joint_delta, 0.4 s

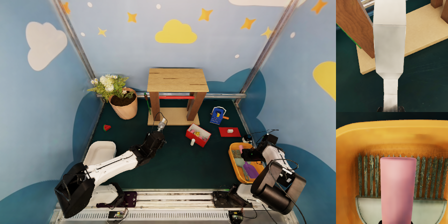R joints -37 77 43 -42 -13 -37, 223 -432 70, 31 3 -95, 2 -100 -2, 21. L joints -46 74 41 0 -31 -3, 316 100 178, 87 -16 -48, -31 -92 -26, 12. Camera -105 57 884, 64 -2 -77, 0 -100 2

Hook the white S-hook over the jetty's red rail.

R494525461588497501485 L465611578691380479488
